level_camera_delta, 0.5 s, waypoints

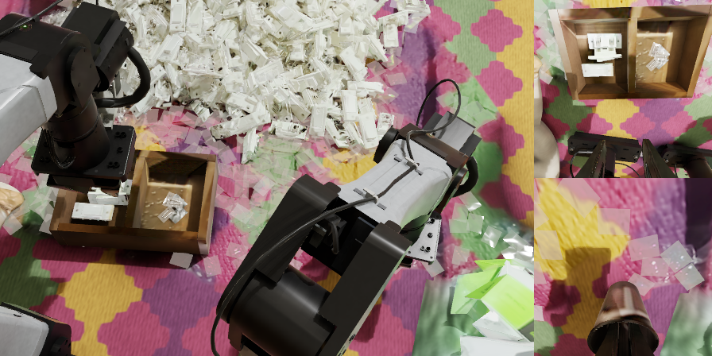R 155 821 322, -1 100 -1, 97 0 -25, 10. L -199 707 365, 0 100 -2, 100 0 -9, 34. Camera 870, 0 88 47, 100 0 0

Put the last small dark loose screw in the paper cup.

R490450520511520494505 L500500501499500500501
